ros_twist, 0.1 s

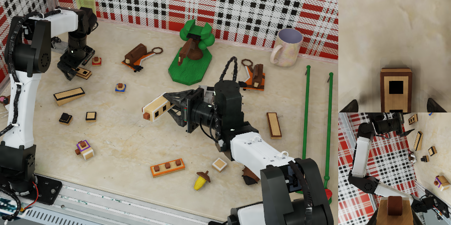R 233 -40 211, 30 94 -19, -27 -11 -96, 31. L 451 356 16, 5 24 -97, 98 -18 0, 82. Camera -397 -216 952, 62 17 -77, 27 -96 0

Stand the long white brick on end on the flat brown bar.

right_twist: {linear: {x: 0.153, y: -0.012, z: -0.155}, angular: {x: -0.60, y: 1.38, z: -0.22}}
right_gripper: {position: 0.000}
left_twist: {linear: {x: -0.028, y: -0.083, z: 0.099}, angular: {x: -0.14, y: -0.23, z: -0.70}}
left_gripper: {position: 0.091}
